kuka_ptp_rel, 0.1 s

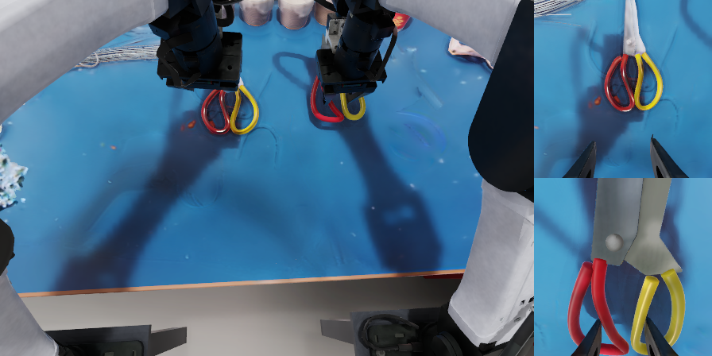R joints 14 125 100 -65 1 10, 409 -161 42, 1 1 -100, 7 -100 0, 37. L joints -30 115 102 -65 -5 -24, 380 55 126, 23 -2 -97, -10 -99 0, 47. Camera 58 0 543, 37 -5 -93, -6 -100 3

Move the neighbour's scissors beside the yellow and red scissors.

R: PTP_REL {A1 0.68, A2 0.14, A3 -0.23, A4 0.42, A5 0.06, A6 0.41}
R: GRIP(0.0)
L: GRIP(47.1)
